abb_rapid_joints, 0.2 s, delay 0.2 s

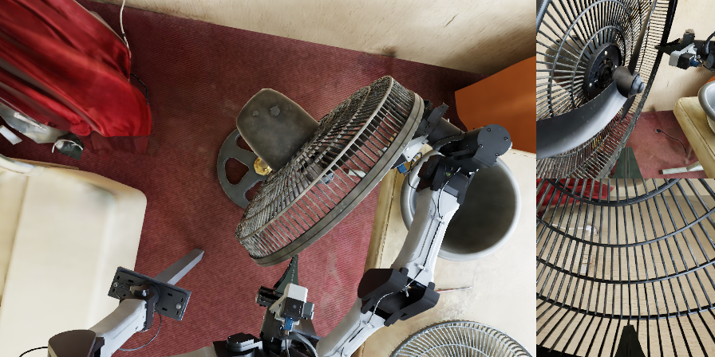R joints -10 151 137 14 -83 -90, 616 -160 244, 28 96 0, -1 0 100, 0. L joints -74 89 70 -21 -73 -38, 254 -75 273, 98 5 -19, 5 -100 -1, 0. Camera 349 12 887, 6 2 -100, 33 -95 0
T_ROB_R: MoveAbsJ [-9.5,150.5,137.0,14.2,-82.9,-89.8], vmax, fine, tool0;
T_ROB_R: g_MoveTo 0.0;
T_ROB_L: MoveAbsJ [-74.1,89.2,70.0,-20.6,-73.3,-38.4], vmax, fine, tool0;
T_ROB_L: g_MoveTo 0.0;

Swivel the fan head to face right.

T_ROB_R: MoveAbsJ [-8.5,152.1,136.4,15.7,-79.4,-88.8], vmax, fine, tool0;
T_ROB_L: MoveAbsJ [-74.7,89.2,69.1,-20.7,-72.2,-38.0], vmax, fine, tool0;
